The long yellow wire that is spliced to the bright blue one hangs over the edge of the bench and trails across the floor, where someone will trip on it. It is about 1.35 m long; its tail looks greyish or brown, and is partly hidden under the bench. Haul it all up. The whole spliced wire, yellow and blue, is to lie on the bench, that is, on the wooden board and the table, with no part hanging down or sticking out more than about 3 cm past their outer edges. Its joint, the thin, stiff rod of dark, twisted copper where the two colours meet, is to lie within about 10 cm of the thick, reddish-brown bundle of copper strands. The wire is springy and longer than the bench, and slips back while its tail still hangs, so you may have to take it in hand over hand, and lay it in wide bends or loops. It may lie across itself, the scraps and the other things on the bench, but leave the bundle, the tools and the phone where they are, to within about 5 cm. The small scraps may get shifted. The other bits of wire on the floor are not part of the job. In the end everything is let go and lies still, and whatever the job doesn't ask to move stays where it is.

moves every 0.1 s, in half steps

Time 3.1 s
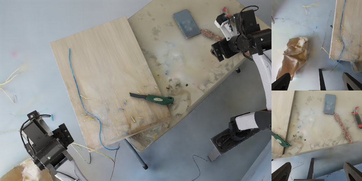C568 R585782408477588541586499550092 L430780319477589539584497554092

R481512481502496501495
R462526462501494503495
R447534444503492503500
R460514457509496505500
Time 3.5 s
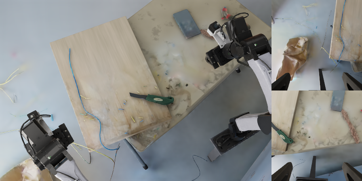C568 R579788401475590536583501556087 L430780319477589539584497554092

R462506462512498508494
R460512463512500508494
R447524451510496508500
R461514464508500507500
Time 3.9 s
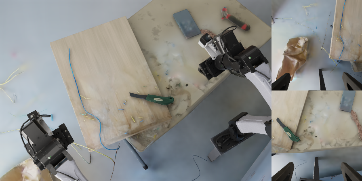C568 R572792394472589536580501560082 L430780319477589539584497554092

R464512469510504508494
R458514467510504508494
R446524453510498508500
R462514468509502509500
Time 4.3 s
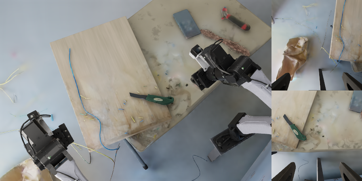C568 R565797386469588536576501564077 L430780319477589539584497554092

R465512473509506509494
R460514470511504510494
R448522455511498510500
R462514468509502509500
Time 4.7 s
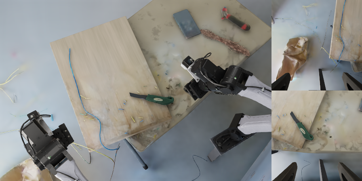C568 R557803377466587535573500569071 L430780319477589539584497554092

R463510473509506511494
R457512471510506514494
R446524454509500511500
R460518470508502509500
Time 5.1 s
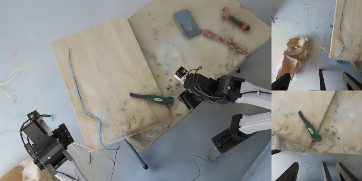C568 R551807371463586536570501571066 L430780319477589539584497554092

R456516475507504511495
R451522471508504509495
R441532455508498509500
R454526468506500506500
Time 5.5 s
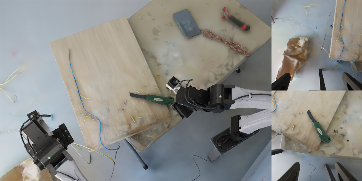C568 R544811364460584535567501574062 L430780319477589539584497554092

R454522472508502509494
R449522468507502511494
R441530455508498509500
R454526468506500506500
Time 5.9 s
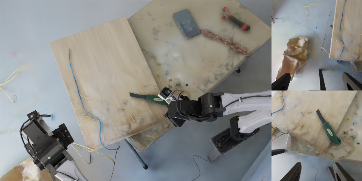C568 R535817355457583534564501577056 L430780319477589539584497554092

R454524468508502509494
R451524465507500511494
R442532451508496509500
R454526466506500508500
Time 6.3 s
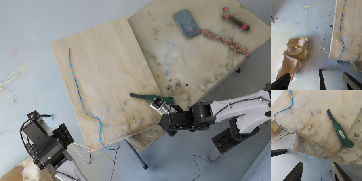C568 R528822348454582534561501580051 L430780319477589539584497554092

R452524467508500509494
R447522463507500511494
R439530450508496509500
R451518463507498511500
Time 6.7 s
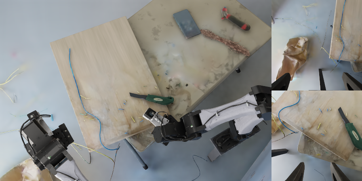C568 R522829341453582533557500582046 L430780319477589539584497554092

R445508463506498513494
R436502458505498516494
R427514446506494515500
R441508457504496514500
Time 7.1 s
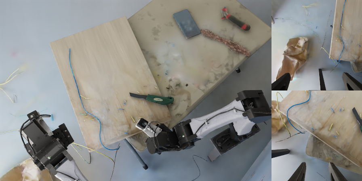C568 R515834334450580532554499584040 L430780319477589539584497554092

R440508459504498514495
R432506458505498516495
R423514447506494515500
R440512459506496513500
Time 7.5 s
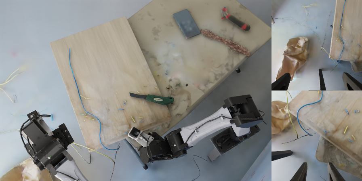C568 R508838328447579531551500586036 L430780319477589539584497554092

R441514463504496512494
R434516465506496515494
R422526457506494513500
R438520465507494511500
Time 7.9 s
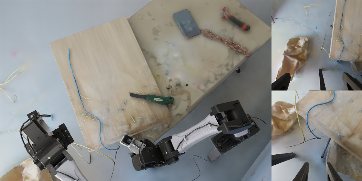C568 R499846322444578530549501587031 L430780319477589539584497554092

R438524471507494511500
R434528478507494511500
R425536477507494511500
R438532484506496508500
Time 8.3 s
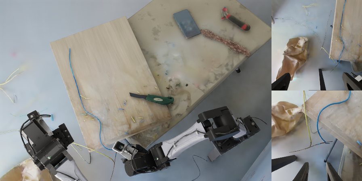C568 R492851319442576529546501589031 L430780319477589539584497554092

R449528494506496508494
R451520501504498508494
R453518503504498508500
R456520504504498506500
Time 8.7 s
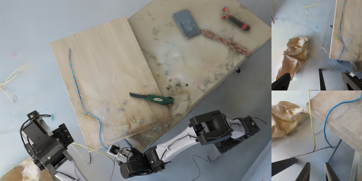C568 R487857317441575529545501589025 L430780319477589539584497554092

R464518507
R468514506
R469512504
R472510503
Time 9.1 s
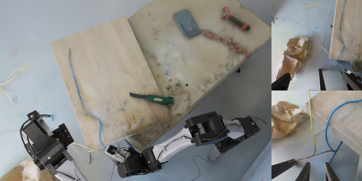C568 R483860318440575529544500590025 L430780319477589539584497554092

R471512505
R473514504
R476510503
R480506502
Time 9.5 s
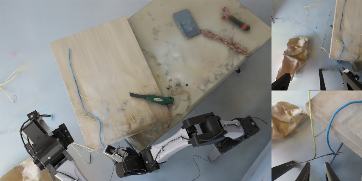C568 R482862319440574530545500589025 L430780319477589539584497554092

R483502501
R483502501
R485502501
R485502501
R489502501
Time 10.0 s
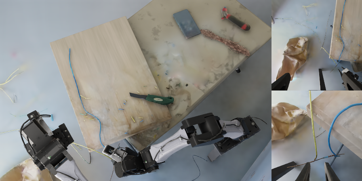C568 R481862319439574530544500590025 L430780319477589539584497554092

R494502500
hold
hold
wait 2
R490512505
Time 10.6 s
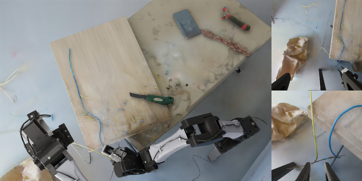C568 R480862319439573530544500590025 L430780319477589539584497554092

R480524508
R473532512
R472536514
R473530512
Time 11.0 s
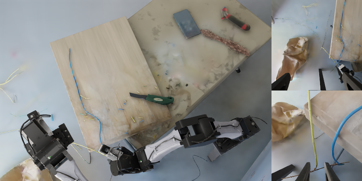C568 R476868321440574530545500589025 L430780319477589539584497554092

R474524508
R477518505
R487510502
R489508501
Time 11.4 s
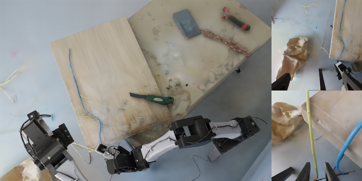C568 R473871322439574530545500590025 L430780319477589539584497554092

R491510501
R487512502
R488516504
R489516507
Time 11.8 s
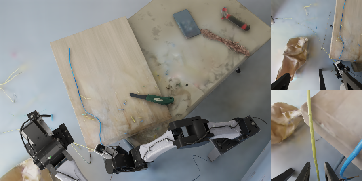C568 R470873323439573530544500590025 L430780319477589539584497554092

R492512504
R495506503
hold
R499500497497500501474
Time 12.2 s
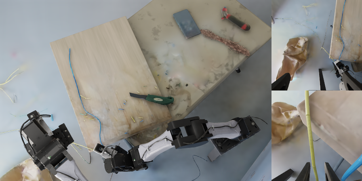C568 R470874323439574530544500590017 L430780319477589539584497554092

R501500498497500501474
R501502498500500500491
hold
hold
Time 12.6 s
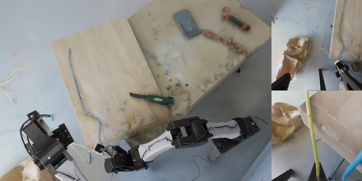C568 R470874323439574530544500590001 L430780319477589539584497554092

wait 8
R498454499497510495500
R496408499493518489500
R497368501492526487500
R506346508491530482500
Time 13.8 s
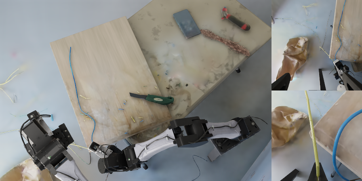C568 R465864322443576531550503587001 L430780319477589539584497554092

R527348540492522478500
R542352571496514475500
R554384590496502475500
R549398601496494480500
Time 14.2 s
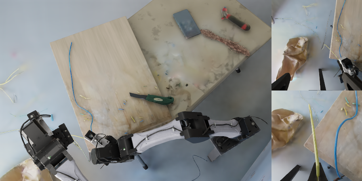C568 R466849327450581532556501583001 L430780319477589539584497554092

R541406592494486485500
R535424554497484491500
R540434545497478489500
R545438549498474487500
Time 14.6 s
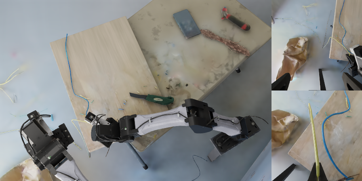C568 R468840342454584529553500585001 L430780319477589539584497554092

R549434556498472487500
R541434547499478491500
R546428551500478494500
R554432547501474492500
